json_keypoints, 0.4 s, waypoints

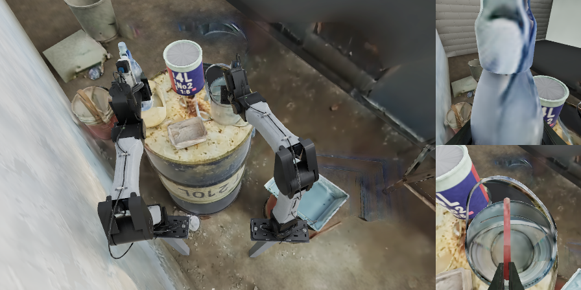R 471 -30 1094, 77 13 -62, 11 -99 -8, 7. L 411 296 1223, 98 17 -10, 17 -98 0, 61. Camera -181 -3 1861, 47 2 -88, 3 -100 0
{"right": {"points": [377.8, -45.9, 1168.0, 469.1, -16.6, 1094.7, 471.9, -42.9, 1092.5]}, "left": {"points": [292.9, 275.0, 1234.6, 417.6, 255.7, 1222.7, 403.5, 335.8, 1222.7]}}

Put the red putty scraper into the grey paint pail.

{"right": {"points": [389.6, -47.7, 1164.0, 473.4, -18.6, 1082.6, 476.0, -38.3, 1080.6]}, "left": {"points": [292.8, 275.0, 1234.7, 414.1, 275.2, 1222.8, 406.8, 316.3, 1222.8]}}
